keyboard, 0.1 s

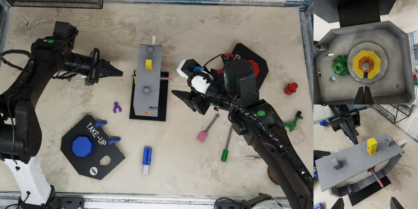R 74 749 294, -72 52 47, 53 -3 85, 57. L -111 844 366, 91 41 -6, 12 -13 98, 0. Camera 1002, 1 95 30, 100 -1 0

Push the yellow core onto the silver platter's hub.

-
